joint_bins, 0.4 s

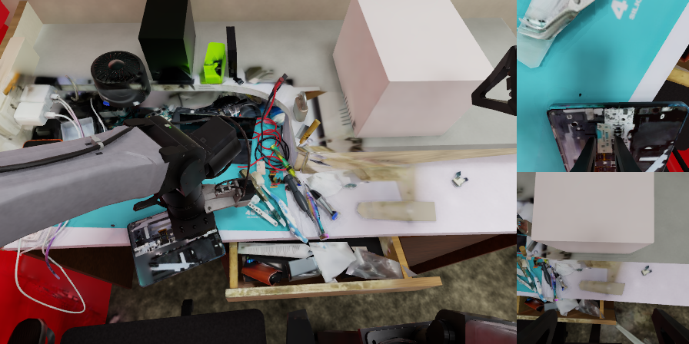R joints -13 77 100 -84 -6 -11, 277 -352 309, 48 1 -88, 0 -100 -1, 92. L joints -45 110 75 -55 1 29, 243 71 25, -1 1 -100, -96 -28 1, 20. Camera 62 -5 553, 47 -9 -88, -10 -99 5

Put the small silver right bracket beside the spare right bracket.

128 128 128 128 128 128 255 150 128 141 115 127 204 69
